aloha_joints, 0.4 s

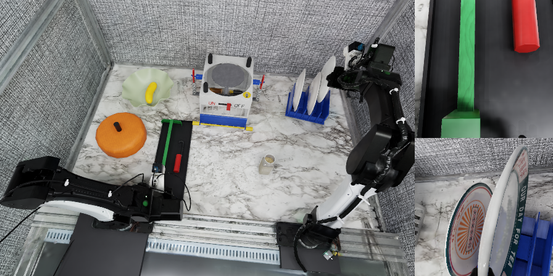R joints -14 106 97 -37 -23 -3, 506 -368 242, 72 22 -66, 6 -97 -25, 5. L joints -86 58 16 -45 -38 -86, 112 198 30, 62 -1 -79, 1 -100 1, 49. Camera -161 22 871, 51 3 -86, 9 -100 1
[-1.494, 1.004, 0.281, -0.784, -0.659, -1.493, 0.52, -0.246, 1.856, 1.695, -0.648, -0.404, -0.044, 0.05]

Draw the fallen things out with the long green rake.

[-1.494, 1.005, 0.281, -0.785, -0.659, -1.493, 0.09, -0.240, 1.861, 1.668, -0.623, -0.413, -0.027, 0.00]
